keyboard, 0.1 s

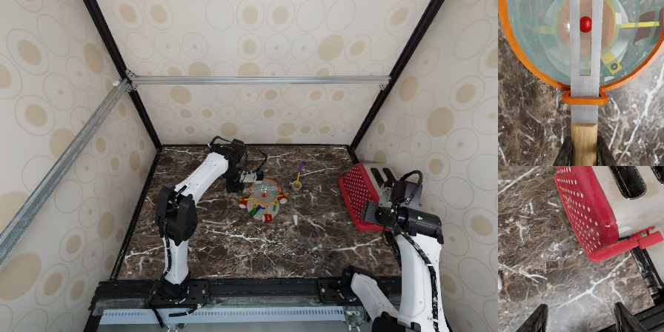R 441 653 322, 20 85 50, 93 0 -37, 60. L -30 734 469, 23 97 4, 9 2 -100, 20. Camera 885, 1 77 63, 100 -1 0

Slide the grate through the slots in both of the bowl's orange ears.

R> x1 L> x7
